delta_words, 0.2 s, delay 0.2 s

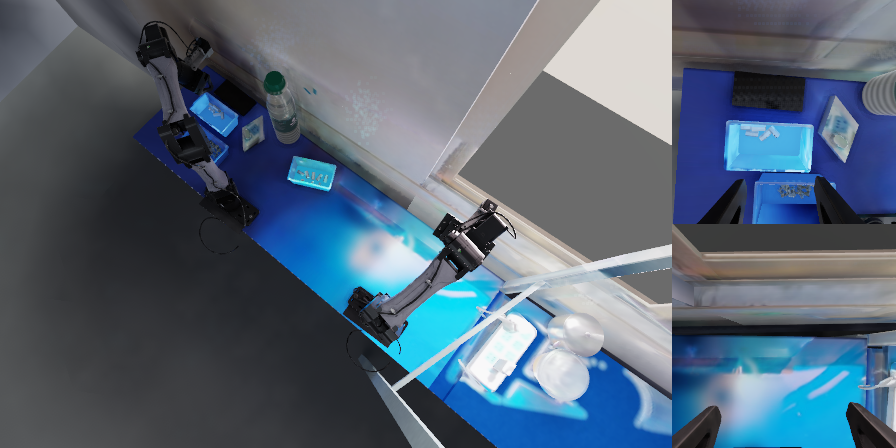R 335 1046 228, 28 89 37, 81 -1 -59, 92. L -415 1127 730, 28 92 29, 83 -8 -56, 51. Camera 1348, 0 97 24, 100 0 0

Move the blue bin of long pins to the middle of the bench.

L left 76 down 84 away 16 tipaway 1 cw 4 tipright 4 close 1
